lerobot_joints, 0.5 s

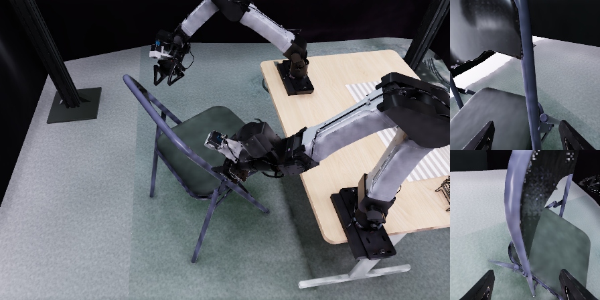R joints 157 89 36 17 16 -10, -355 -110 94, -61 55 -56, 48 83 29, 70. L joints 156 150 105 -30 -72 -54, -519 363 3, -46 -84 -29, -77 54 -35, 70. Camera -414 -631 761, 9 63 -77, 99 -14 0
{"right_j1.pos": 157.3, "right_j2.pos": 89.0, "right_j3.pos": 36.3, "right_j4.pos": 17.1, "right_j5.pos": 16.0, "right_j6.pos": -9.6, "right_grip.pos": 74, "left_j1.pos": 156.0, "left_j2.pos": 150.5, "left_j3.pos": 104.8, "left_j4.pos": -29.9, "left_j5.pos": -72.2, "left_j6.pos": -53.6, "left_grip.pos": 74}

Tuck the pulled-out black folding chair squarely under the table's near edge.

{"right_j1.pos": 159.2, "right_j2.pos": 93.4, "right_j3.pos": 37.6, "right_j4.pos": 25.2, "right_j5.pos": 17.9, "right_j6.pos": -12.7, "right_grip.pos": 74, "left_j1.pos": 158.1, "left_j2.pos": 155.8, "left_j3.pos": 111.5, "left_j4.pos": -29.0, "left_j5.pos": -75.6, "left_j6.pos": -56.0, "left_grip.pos": 74}
